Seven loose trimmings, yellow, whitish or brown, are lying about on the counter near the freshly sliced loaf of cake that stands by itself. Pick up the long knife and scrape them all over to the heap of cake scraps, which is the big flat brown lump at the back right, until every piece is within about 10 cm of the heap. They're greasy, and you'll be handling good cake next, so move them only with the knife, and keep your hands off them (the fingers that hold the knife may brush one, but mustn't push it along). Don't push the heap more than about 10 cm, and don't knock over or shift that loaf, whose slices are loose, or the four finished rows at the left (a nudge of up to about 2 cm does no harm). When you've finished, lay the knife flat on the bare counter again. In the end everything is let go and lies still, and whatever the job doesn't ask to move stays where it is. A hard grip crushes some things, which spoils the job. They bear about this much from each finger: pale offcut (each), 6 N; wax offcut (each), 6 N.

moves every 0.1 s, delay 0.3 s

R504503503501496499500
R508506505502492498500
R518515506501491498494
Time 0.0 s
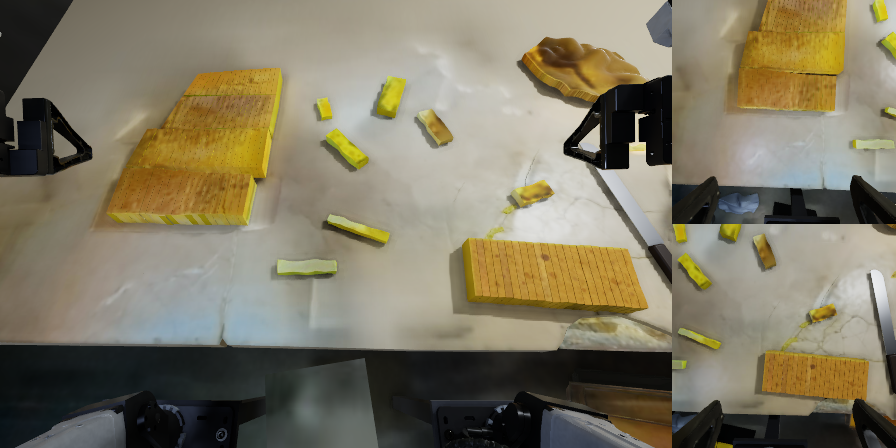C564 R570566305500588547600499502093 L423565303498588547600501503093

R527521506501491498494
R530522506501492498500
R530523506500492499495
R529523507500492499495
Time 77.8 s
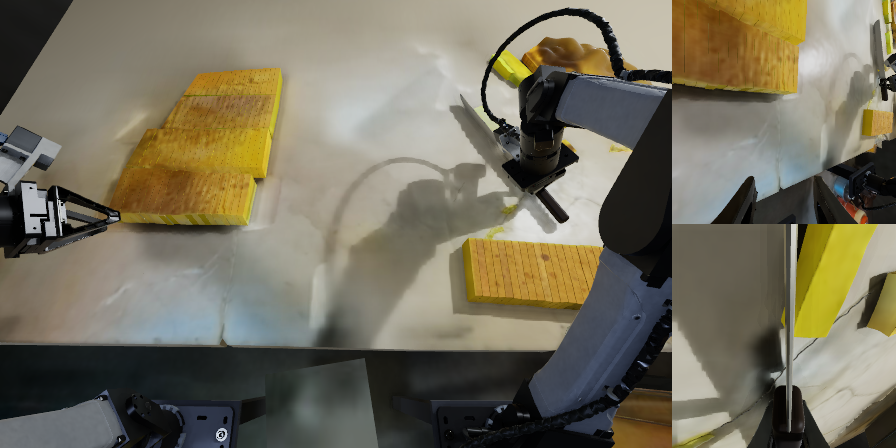C564 R600637337546589500583457536016 L421597300556574538579439501042

R531495493499488498490
R535495492498488499490
R537495494498486499490
R530495496498487500490
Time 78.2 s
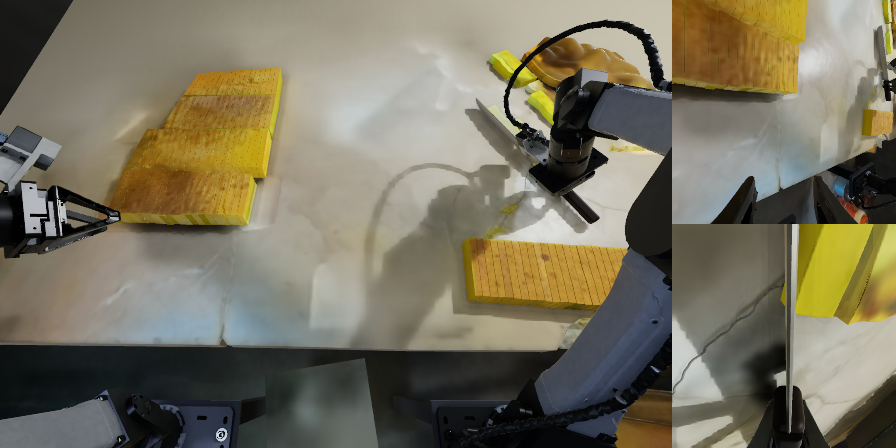C564 R613637337548587504579455541016 L421597300556574538579439501042

R533495499498485499490
R535495503498483499490
R530496506499484499490
R533497513501482498490
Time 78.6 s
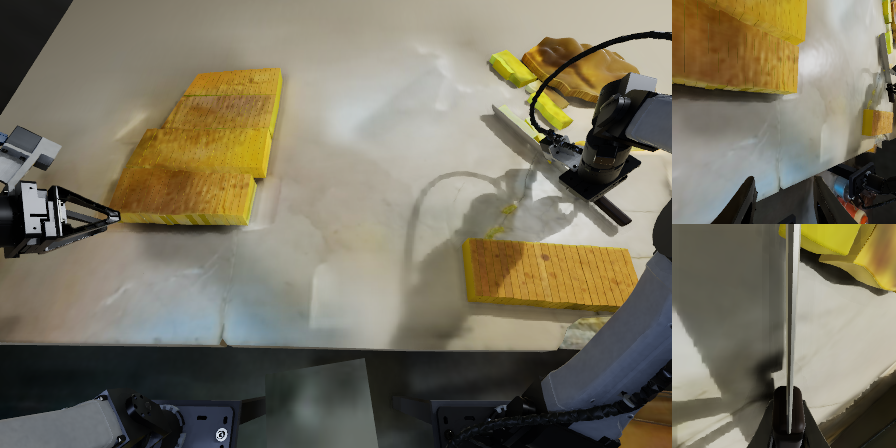C564 R625637334548588507575455548016 L421597300556574538579439501042

R534499520503480498490
R528499521503482498490
R530498524505480496490
R532497527506478494490
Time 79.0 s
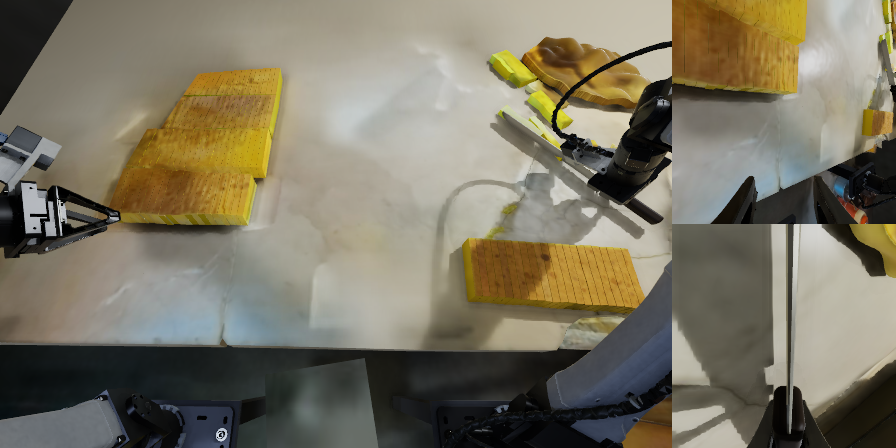C564 R636635334548587511569455557016 L421597300556574538579439501042

R525497525506481495490
R528497529507481494490
R530497532507481494490
R532499538507483494490
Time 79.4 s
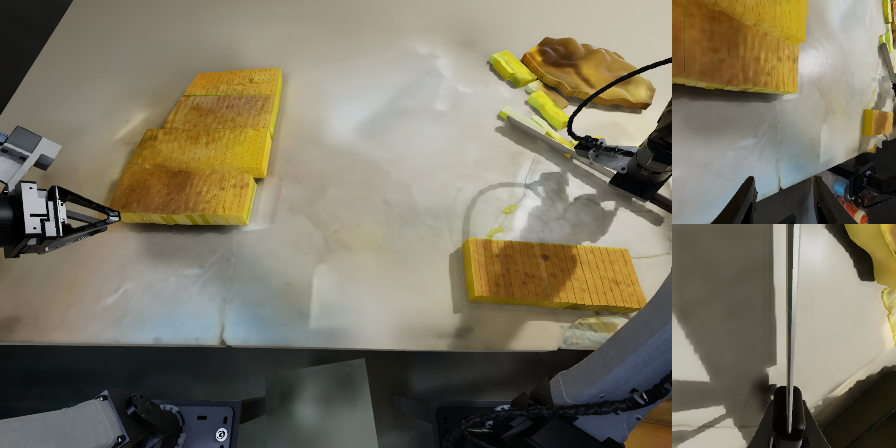C564 R646636339547586520558453566016 L421597300556574538579439501042

R533500539507486494490
R527500537506490495490
R520501534504492496490
R510501523502494498490
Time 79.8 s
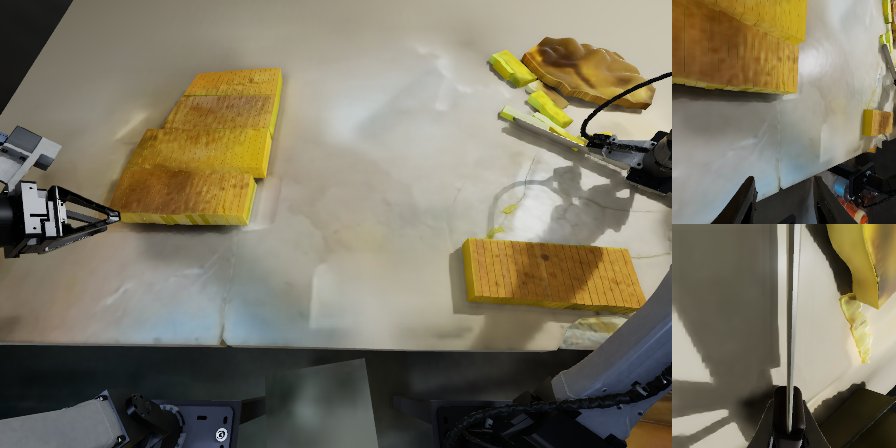C564 R655636347546583531547447571016 L421597300556574538579439501042

R507502519501496499490
R504502518
R504502517
R503501516
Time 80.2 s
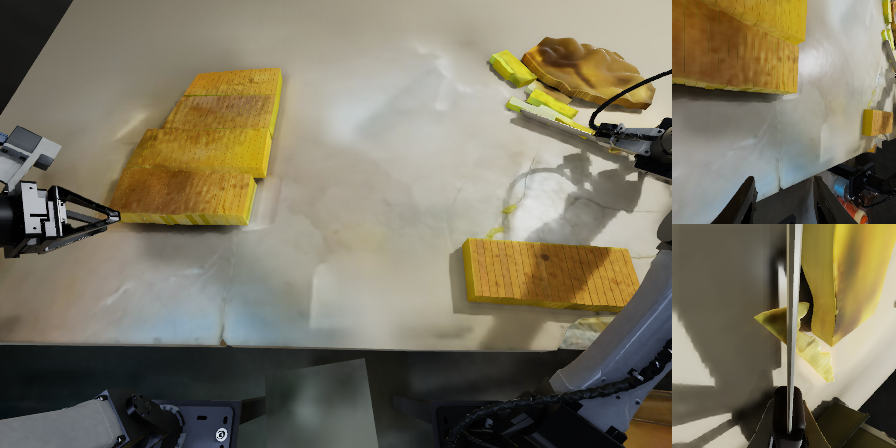C564 R662636356546580537541443571016 L421597300556574538579439501042

R503500514502499498490
R504499515503500497490
R504499515503500497490
R503499513503500497490
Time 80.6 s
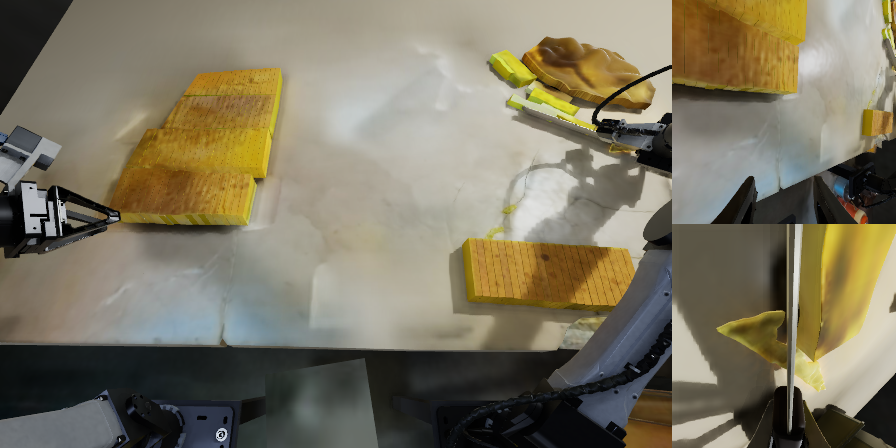C564 R664636359546581537541444572016 L421597300556574538579439501042

R503498514504500497490
R502497515504500496490
R503496516505500496490
R503496515504500496490
